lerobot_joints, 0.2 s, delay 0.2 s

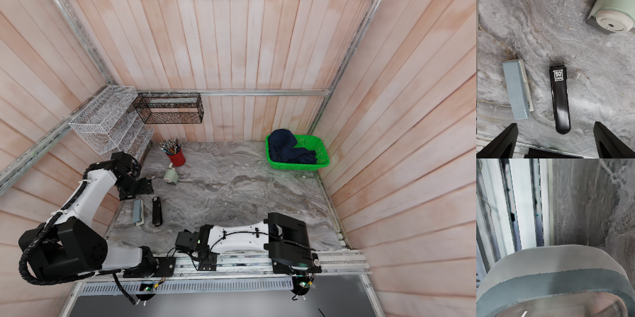R joints 83 107 76 -49 1 -7, 51 57 52, 1 11 -99, 100 -1 1, 99. L joints 13 83 71 -68 0 -2, 270 373 147, 13 3 -99, 26 -97 0, 75. Camera -46 -59 799, 62 -1 -78, -2 -100 0
{"right_j1.pos": 83.0, "right_j2.pos": 106.6, "right_j3.pos": 75.6, "right_j4.pos": -48.5, "right_j5.pos": 1.2, "right_j6.pos": -6.7, "right_grip.pos": 92, "left_j1.pos": 13.5, "left_j2.pos": 82.5, "left_j3.pos": 71.1, "left_j4.pos": -67.6, "left_j5.pos": 0.0, "left_j6.pos": -2.3, "left_grip.pos": 69}

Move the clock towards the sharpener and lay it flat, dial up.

{"right_j1.pos": 72.8, "right_j2.pos": 105.6, "right_j3.pos": 76.5, "right_j4.pos": -49.4, "right_j5.pos": -0.8, "right_j6.pos": -18.4, "right_grip.pos": 54, "left_j1.pos": 13.5, "left_j2.pos": 82.5, "left_j3.pos": 71.1, "left_j4.pos": -67.6, "left_j5.pos": 0.0, "left_j6.pos": -2.3, "left_grip.pos": 70}
